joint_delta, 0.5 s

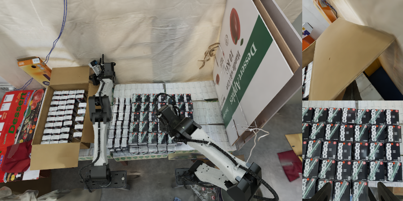R joints 42 65 58 -56 22 36, 240 -102 192, 57 0 -82, 0 -100 0, 67. L joints 0 161 136 -19 -64 -15, 620 384 56, 30 90 -31, 80 -41 -44, 0. Camera -81 3 967, 49 -2 -87, -4 -100 0

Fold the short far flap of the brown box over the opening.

R500500500500500500501 L519382400532571491500
